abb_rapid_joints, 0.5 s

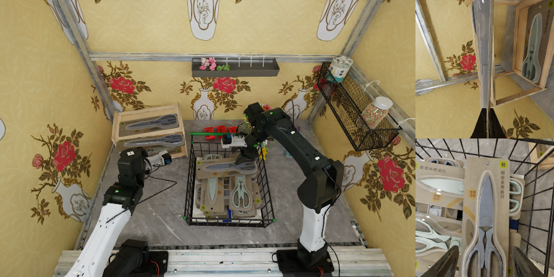R joints 25 113 116 -81 -28 -69, 343 -62 207, -4 50 -87, 99 11 1, 62. L joints -8 51 44 -13 -18 87, 329 310 270, 93 18 -33, -34 1 -94, 3. Camera -127 57 884, 64 0 -77, -1 -100 0
T_ROB_R: MoveAbsJ [25.3,113.5,115.6,-80.6,-28.1,-69.0], vmax, fine, tool0;
T_ROB_R: g_MoveTo 61.6;
T_ROB_L: MoveAbsJ [-8.4,51.2,43.9,-13.1,-17.7,87.2], vmax, fine, tool0;
T_ROB_L: g_MoveTo 2.8;

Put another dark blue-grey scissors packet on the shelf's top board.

T_ROB_R: MoveAbsJ [23.3,113.7,115.3,-81.4,-30.2,-69.5], vmax, fine, tool0;
T_ROB_R: g_MoveTo 62.6;
T_ROB_L: MoveAbsJ [-7.2,51.1,44.5,-11.3,-18.5,83.9], vmax, fine, tool0;
T_ROB_L: g_MoveTo 0.0;
